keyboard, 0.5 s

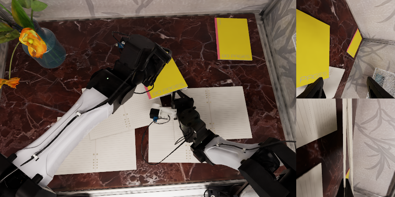R 114 687 225, -21 34 92, -9 -94 33, 2. L 53 554 282, 55 61 57, 44 -79 43, 72. Camera 758, 2 96 28, 100 -2 0

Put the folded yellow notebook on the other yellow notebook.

R> d58 r36 w37 i2 j1 x2 L> a38 f17 s69 k4 e9 j12 x6
